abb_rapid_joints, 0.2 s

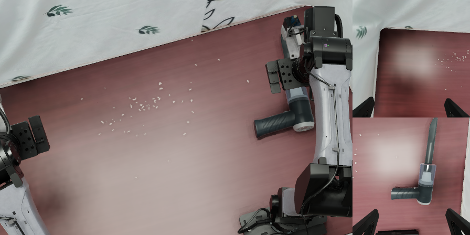R joints -20 83 80 -75 -4 -16, 275 -318 196, 22 0 -98, -7 -100 -2, 95. L joints 14 77 97 -83 7 11, 276 278 311, 47 0 -88, 2 -100 1, 95. Camera -81 57 1312, 29 -9 -95, -28 -96 0
T_ROB_R: MoveAbsJ [-19.9,83.3,79.7,-74.6,-4.2,-15.7], vmax, fine, tool0;
T_ROB_R: g_MoveTo 94.6;
T_ROB_L: MoveAbsJ [13.7,76.7,97.2,-83.0,6.6,10.5], vmax, fine, tool0;
T_ROB_L: g_MoveTo 94.6;

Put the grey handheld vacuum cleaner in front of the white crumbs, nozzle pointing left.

T_ROB_R: MoveAbsJ [-22.2,87.7,76.6,-71.4,-2.4,-17.0], vmax, fine, tool0;
